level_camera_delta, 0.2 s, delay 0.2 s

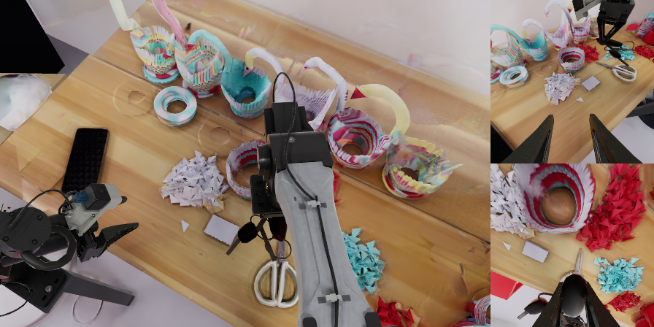R 58 656 212, -3 100 5, 100 2 7, 29. L -211 635 191, 74 53 42, 47 3 -88, 52. Camera 778, 0 91 41, 100 0 0

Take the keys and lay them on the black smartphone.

R447515514496507497486 L510496490502482490498
